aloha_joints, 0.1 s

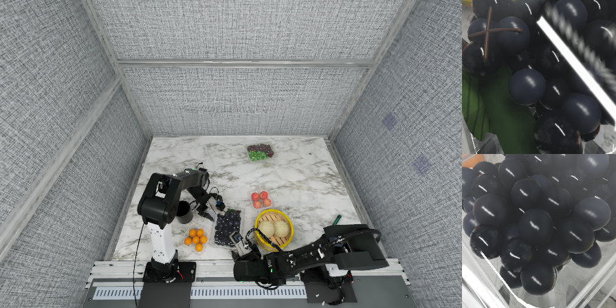R joints 94 95 37 0 38 45, 79 38 33, 57 46 -68, 62 -79 -2, 47. L joints -16 111 62 -56 40 113, 226 125 30, -37 -56 -74, -83 55 0, 70. Camera -114 69 889, 63 -1 -77, -1 -100 0
[-0.283, 1.930, 1.083, -0.982, 0.696, 1.966, 0.77, 1.634, 1.658, 0.652, 0.004, 0.659, 0.783, 0.51]

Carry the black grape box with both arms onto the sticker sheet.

[-0.279, 1.932, 1.080, -0.995, 0.689, 1.980, 0.76, 1.631, 1.649, 0.631, 0.001, 0.683, 0.772, 0.51]
